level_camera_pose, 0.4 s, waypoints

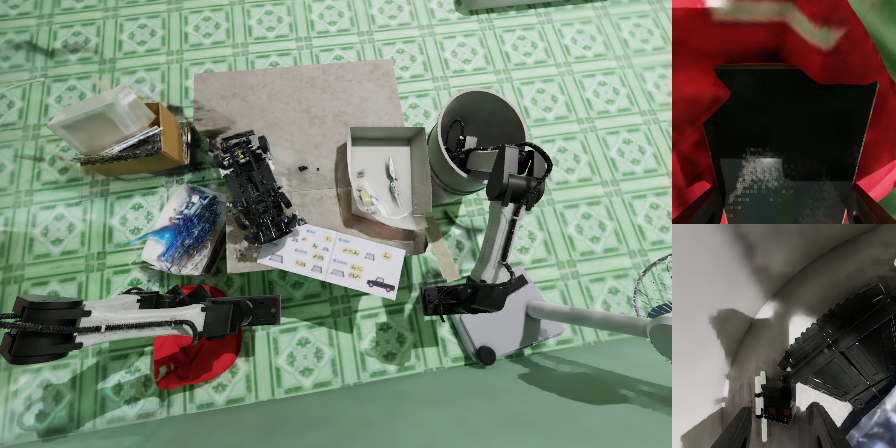R 393 941 408, -34 91 23, 91 25 34, 39. L -521 920 -109, -5 99 -15, -69 8 72, 76. Camera 962, 1 98 20, 100 -1 0
R598735352466591523591525534039 L370730223495599485431508572076

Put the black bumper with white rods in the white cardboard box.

R597737352467592523591525533000 L371731223495599485432507573090
